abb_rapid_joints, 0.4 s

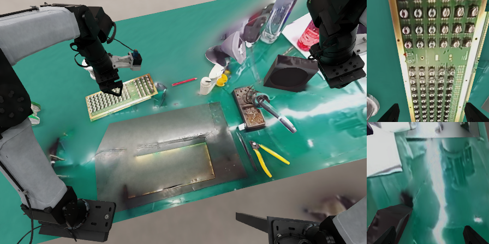R joints 8 116 104 -75 34 83, 408 -351 164, 12 -55 -83, -97 -23 0, 79. L joints -2 122 95 -64 0 59, 402 294 61, -1 1 -100, -88 -48 0, 79. Camera 60 1 563, 40 8 -91, 10 -99 -4
T_ROB_R: MoveAbsJ [7.7,115.6,103.7,-74.5,34.1,83.1], vmax, fine, tool0;
T_ROB_R: g_MoveTo 78.6;
T_ROB_L: MoveAbsJ [-2.3,121.6,95.0,-63.8,-0.5,58.7], vmax, fine, tool0;
T_ROB_L: g_MoveTo 78.6;

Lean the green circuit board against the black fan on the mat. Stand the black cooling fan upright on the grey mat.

T_ROB_R: MoveAbsJ [7.5,120.6,112.9,-78.8,28.2,90.6], vmax, fine, tool0;
T_ROB_R: g_MoveTo 77.6;
T_ROB_L: MoveAbsJ [-2.4,121.7,95.0,-64.0,-0.3,58.6], vmax, fine, tool0;
T_ROB_L: g_MoveTo 77.6;
